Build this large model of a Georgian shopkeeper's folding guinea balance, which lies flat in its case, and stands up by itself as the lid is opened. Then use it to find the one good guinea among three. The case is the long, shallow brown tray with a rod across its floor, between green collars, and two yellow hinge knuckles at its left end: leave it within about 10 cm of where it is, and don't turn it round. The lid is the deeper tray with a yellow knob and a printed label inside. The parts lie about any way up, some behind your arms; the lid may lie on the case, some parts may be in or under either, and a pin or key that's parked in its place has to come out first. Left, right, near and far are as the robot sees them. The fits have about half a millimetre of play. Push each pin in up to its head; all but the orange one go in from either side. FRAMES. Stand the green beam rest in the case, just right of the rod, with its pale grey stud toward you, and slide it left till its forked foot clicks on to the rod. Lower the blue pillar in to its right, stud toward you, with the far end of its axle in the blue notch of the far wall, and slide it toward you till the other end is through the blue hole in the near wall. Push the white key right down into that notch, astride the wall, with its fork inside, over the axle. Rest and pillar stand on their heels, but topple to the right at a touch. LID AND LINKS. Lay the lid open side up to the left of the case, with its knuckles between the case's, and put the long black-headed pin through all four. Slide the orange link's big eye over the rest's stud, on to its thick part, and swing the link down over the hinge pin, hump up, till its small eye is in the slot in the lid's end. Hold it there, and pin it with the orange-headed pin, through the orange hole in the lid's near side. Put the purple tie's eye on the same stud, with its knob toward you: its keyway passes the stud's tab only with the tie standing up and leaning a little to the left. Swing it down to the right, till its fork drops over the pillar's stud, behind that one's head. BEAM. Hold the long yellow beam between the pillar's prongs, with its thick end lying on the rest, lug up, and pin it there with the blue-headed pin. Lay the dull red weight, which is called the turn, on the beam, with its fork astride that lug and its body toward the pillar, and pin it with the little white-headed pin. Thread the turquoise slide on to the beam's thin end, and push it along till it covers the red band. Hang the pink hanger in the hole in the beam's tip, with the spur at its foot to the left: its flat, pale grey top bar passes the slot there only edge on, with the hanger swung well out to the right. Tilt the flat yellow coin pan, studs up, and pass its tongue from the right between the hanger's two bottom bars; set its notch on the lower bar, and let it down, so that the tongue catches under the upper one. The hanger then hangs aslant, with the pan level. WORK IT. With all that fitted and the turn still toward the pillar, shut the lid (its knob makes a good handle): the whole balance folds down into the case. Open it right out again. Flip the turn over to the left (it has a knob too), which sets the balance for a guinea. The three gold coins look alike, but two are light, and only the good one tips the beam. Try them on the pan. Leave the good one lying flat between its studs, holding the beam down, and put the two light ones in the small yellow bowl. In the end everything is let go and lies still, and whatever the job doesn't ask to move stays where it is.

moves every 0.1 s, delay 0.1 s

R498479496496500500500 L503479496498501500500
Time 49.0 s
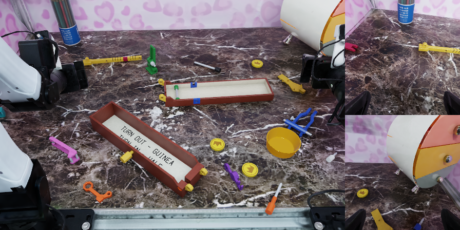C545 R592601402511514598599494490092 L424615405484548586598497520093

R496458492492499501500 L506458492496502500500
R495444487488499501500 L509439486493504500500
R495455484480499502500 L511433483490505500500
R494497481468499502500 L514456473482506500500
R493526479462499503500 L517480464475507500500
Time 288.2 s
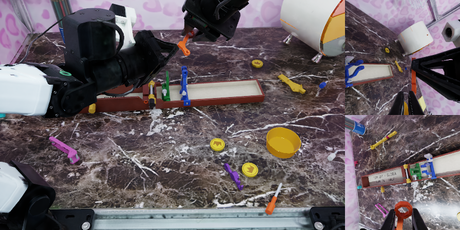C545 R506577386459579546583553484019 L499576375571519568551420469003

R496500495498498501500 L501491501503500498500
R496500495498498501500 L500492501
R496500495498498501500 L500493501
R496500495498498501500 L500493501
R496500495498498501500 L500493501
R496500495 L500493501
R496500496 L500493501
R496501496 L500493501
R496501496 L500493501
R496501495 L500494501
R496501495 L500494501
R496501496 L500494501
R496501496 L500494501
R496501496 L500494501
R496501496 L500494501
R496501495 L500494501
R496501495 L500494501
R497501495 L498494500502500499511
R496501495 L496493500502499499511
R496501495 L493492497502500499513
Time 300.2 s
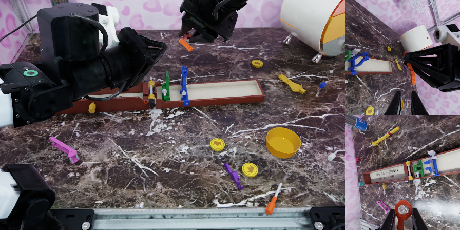C545 R504577384457579544583554485019 L493571367566522572552417478014

L501497500
L501497500
L500497500
L500497501
L500497500
L501497500
L500497500
L500497500
L501497501499499500500
L503496501497498501500
L503495503496496501500
L503494503495495501500
L501495504494494501500
L500498504493494502500
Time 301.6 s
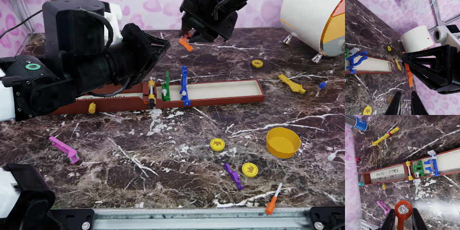C545 R504577384457579544583554485019 L495570367564525572552417482015

L500498504493494502500
L501499503493494502500
L501499503493494503500
L500499503493494503500
L499499503493494503500
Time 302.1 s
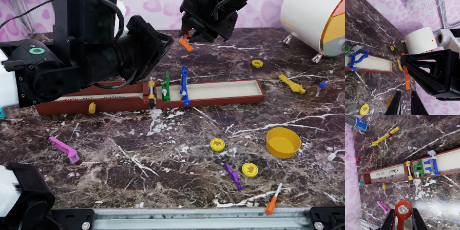C545 R504577384457579544583554485019 L496568368560531574554416491015

L499500503493494503500
L500501503493494503500
L500501503493494503500
L501502506494494502500
L501503510495495502500
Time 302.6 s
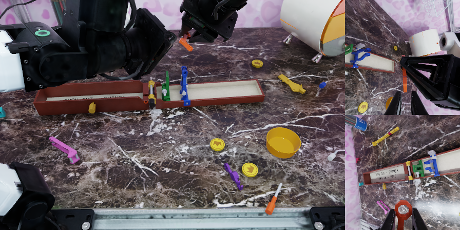C545 R504577384457579544583554485019 L498568369556537574556417499015

L502505511497496502500
L503505511498497502500
L501501508
L501497509
L501494510
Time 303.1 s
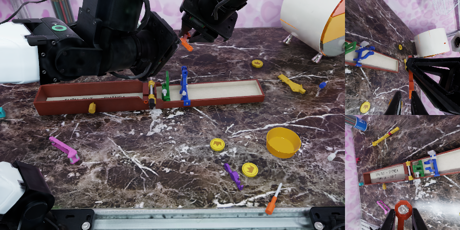C545 R504577384457579544583554485019 L500572371554542573559419503015

L502494511
L503495511
L504494511
L504495511
R498500497 L502495509
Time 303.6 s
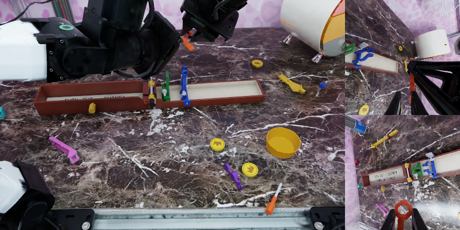C545 R505577385459579546584553484019 L501572373553542574558419504015

R497500496499498502500 L501494508
R496500495498497502500 L500494507
R496500495499497502500 L500494507
R496500495499497502500 L500494507501499499495
R496500496499498502500 L500494507501499499495
R496500495499498502500 L499495506501499499494
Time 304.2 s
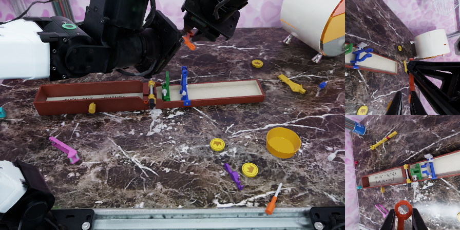C545 R506576386459579546583553484019 L502571374554541573558418503009

R496501494498497501500 L499497505501498500495
R496502494498497501500 L498499504501498500495
R497502494498498500500 L498501503
R497502493498497500500 L497501503
R497501493498497500500 L497501503
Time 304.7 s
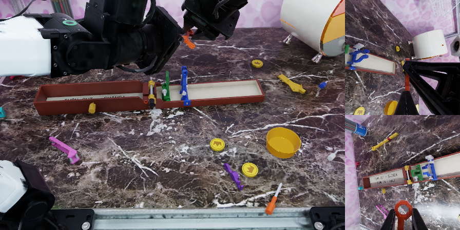C545 R505576386459578547583553484019 L502570374555540573557418503000

R497501494498498500500 L497501502
R497502494498498500500 L497501502
R497501494498498500500 L497501503
R497501494498498500500 L497501503
R497501494498498500500 L497501502
R497501494498498500500 L497501502
R497501494498498500500 L497501503
R497501494498498500500 L497501503
R497501494498498500500 L497501503
R497501494498498501500 L497501502
R497501494498498500500 L497501502
R497501494498498500500 L497501502
R497501494498498500500 L497501502
R497502494498498500500 L497501503
R497502494498498500500 L497501499501498501507
R497501494498498500500 L497501496501499501507
R497501494498498500500 L497501495501499501507
R497501494498498500500 L496500493
R498501494 L496500490
R498501495 L496500489501500501517
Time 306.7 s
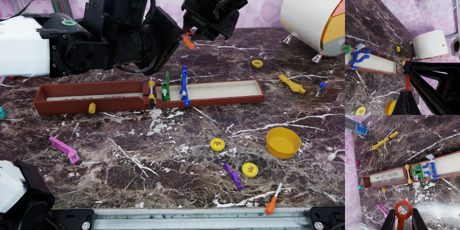C545 R505576385457578545583554484019 L501570374554541574558418503004

R500501497 L496500489501500500517
L498500491501500499509
R506499507502503499500 L501498491
R507499508503503498500 L501497492
R507499509503504498500 L501497493
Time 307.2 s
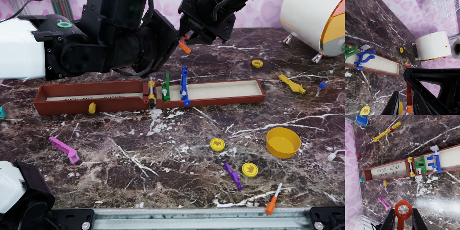C545 R503577382455579541583555486019 L499571373551542575559420505020

R507499509503504498500 L502497493501502498500
R507499508503503498500 L502497493501502498500
R507499508503503498500 L502497493
R506499508503503499500 L502498494
R505499508503503499500 L501500496
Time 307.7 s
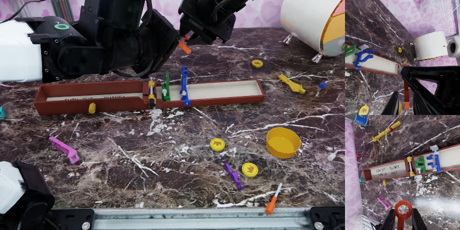C545 R503577382455579541583554486019 L500570372553539575558418503020

R505499507502503499500 L501503498
R504499506 L500504499
R503499505 L500505499
R501499503 L500506499
R501499503 L499506499
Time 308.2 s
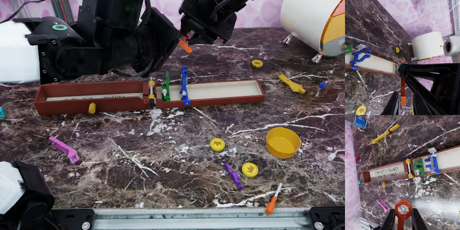C545 R504577383457579543583553485019 L500569372553538575557418502020

R500499502 L500506499
R500499502 L500505499
L500504499
L500503499
L499503499
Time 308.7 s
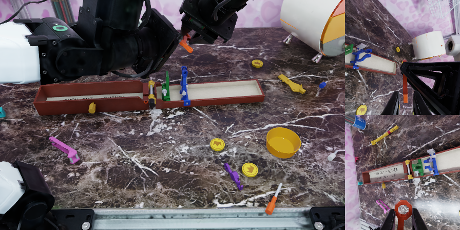C545 R504577383457579543583553485019 L500570372553539575557418502020

L499502500
hold
hold
hold
hold
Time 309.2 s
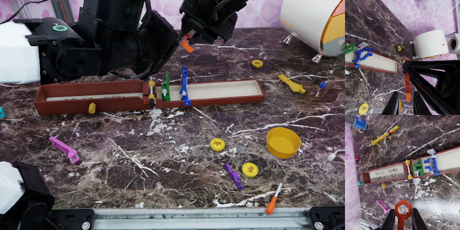C545 R504577384457579543583553485019 L500571371553540574558419503020

L501501502500499499500
L503503503499499499500
L504504504
L504503505498499498500
L504500505499499497500
L504500504
L503501504501500498500
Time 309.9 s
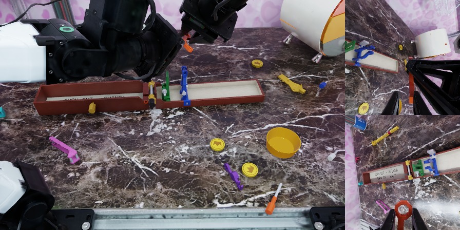C545 R504577384457579543583553485019 L501573372553542573558418505020

L501500504503501498500
L500501504504501498500
L499502504505502498500
L498502504506502499500
L496502504506502500500
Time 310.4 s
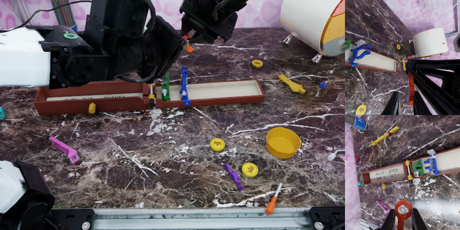C545 R504577384457579543583553485019 L502573372556538573555417501020

L496502504507502500500
L495503504507503501500
L495503505507502501500
L495504505506502501500
L494504505506502502500
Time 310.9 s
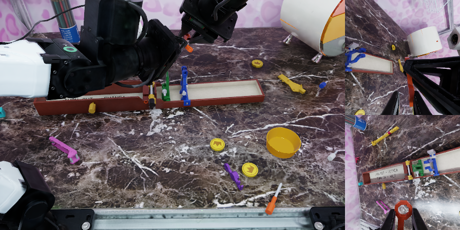C545 R504577384457579544583553485019 L502574373561531573553416492020

L494505505506502502500
L493506505506501502500
L493507505506501502500
L493507505506501502500
L492508505506501502500
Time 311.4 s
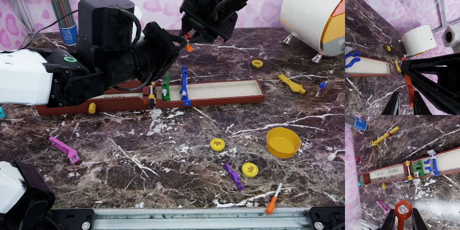C545 R504577384457579544583554485019 L502573373565525572551415483020

L492508505506501503500
L492509506506500503500
L491509506506500503500
L491510506506500503500
L492511507505500503500
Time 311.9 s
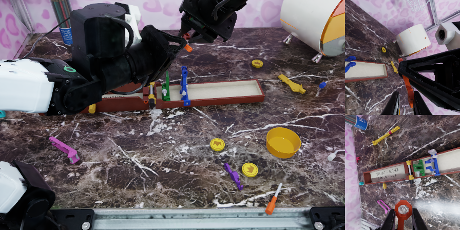C545 R503577384456579543583554485019 L502573373569517570548416474020

L492511507505500504500
R502501500 L492512507505499504500
L491513507505499504500
L492511506503498503500
L494509504500497504500
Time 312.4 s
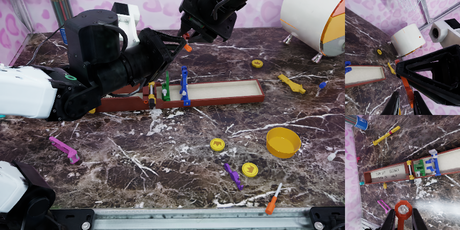C545 R503577384456579543583554485019 L502573373572511568545418465020

L495507504498496504500
L495506504498496504500
L495506504498496504500
L495505504498496504500
L494505505498495504500
